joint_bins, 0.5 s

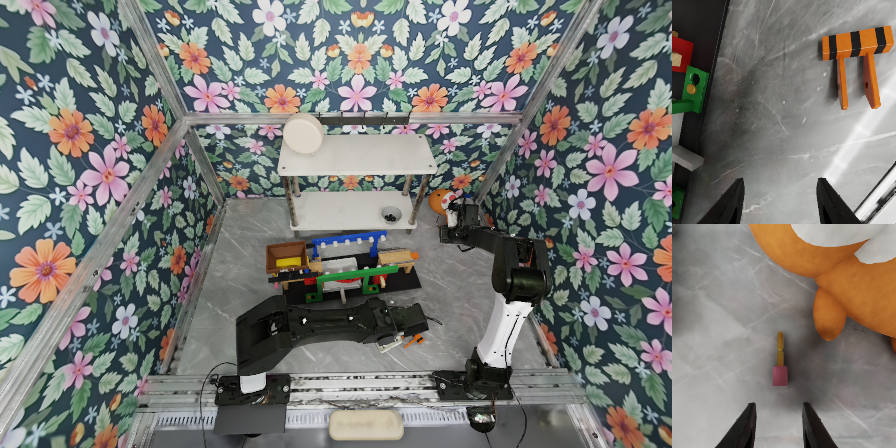R joints -7 118 75 -8 -3 -4, 513 -363 47, 61 -3 -79, -3 -100 1, 33. L joints -76 104 76 -48 -17 -9, 140 -56 100, 35 -15 -93, -87 -43 -26, 51. Camera -125 84 908, 63 -1 -78, -2 -100 0

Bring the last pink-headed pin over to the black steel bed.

128 128 128 128 128 128 90 125 138 130 150 149 109 141
